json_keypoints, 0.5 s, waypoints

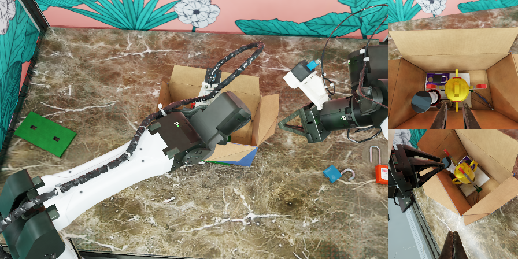R 301 -151 251, 11 72 -68, 65 -57 -50, 0. L 340 8 202, 68 -6 -73, -13 -99 -4, 20. Camera -3 3 873, 41 5 -91, 6 -100 -2
{"right": {"points": [288.7, -237.5, 332.7, 295.0, -145.0, 255.9, 308.0, -156.4, 245.8]}, "left": {"points": [258.6, 15.6, 289.5, 337.9, -11.8, 201.4, 343.1, 27.8, 202.9]}}

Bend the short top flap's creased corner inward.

{"right": {"points": [288.6, -237.3, 332.6, 294.8, -144.8, 255.8, 307.8, -156.2, 245.7]}, "left": {"points": [253.3, 18.2, 299.4, 335.9, -10.9, 214.9, 340.7, 28.9, 215.5]}}
